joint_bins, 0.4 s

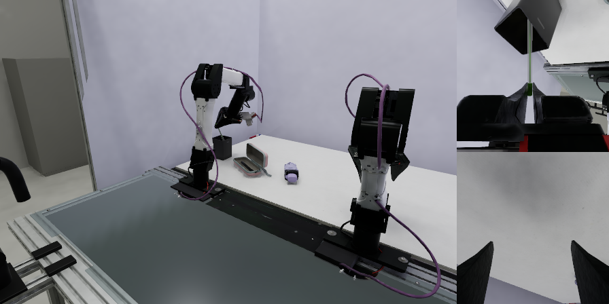R joints 8 59 49 -53 -9 -33, 214 -263 134, 40 21 -89, -66 74 -13, 93. L joints 8 98 85 -78 -27 43, 259 448 173, -7 45 -89, -57 -75 -33, 7. Camera -708 -440 511, 72 61 -34, 65 -76 0

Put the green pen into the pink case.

128 128 128 128 128 128 255 124 126 158 115 136 88 0
